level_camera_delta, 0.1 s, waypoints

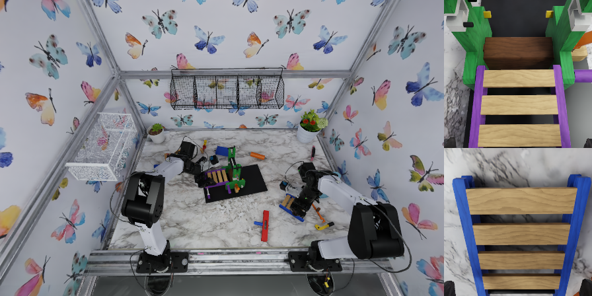R 355 834 334, -1 100 -2, 64 2 77, 94. L -49 792 472, 70 71 14, 21 -2 -98, 94. Camera 881, 0 78 63, 100 0 0

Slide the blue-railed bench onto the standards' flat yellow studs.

R500526503502499499501 L500500499500501500501
